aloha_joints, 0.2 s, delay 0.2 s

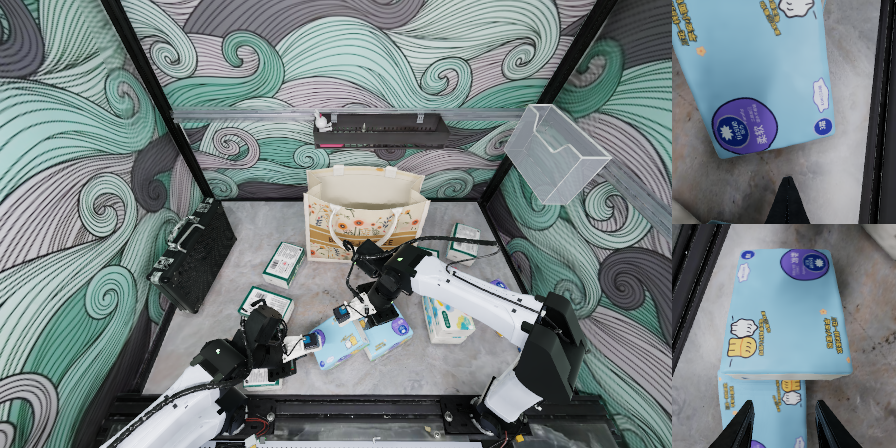R joints 47 100 81 -64 -19 -67, 197 -15 124, -14 31 -94, 91 42 0, 47. L joints -32 42 22 -40 23 40, 123 145 67, 18 -58 -79, -98 -21 -6, 0. Camera -58 59 802, 65 0 -76, 0 -100 0
[-0.565, 0.728, 0.376, -0.690, 0.397, 0.691, 0.00, 0.820, 1.752, 1.412, -1.114, -0.327, -1.169, 0.50]

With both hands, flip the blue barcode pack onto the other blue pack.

[-0.596, 0.826, 0.315, -0.520, 0.382, 1.140, 0.00, 0.750, 1.720, 1.282, -0.980, -0.502, -1.212, 0.49]
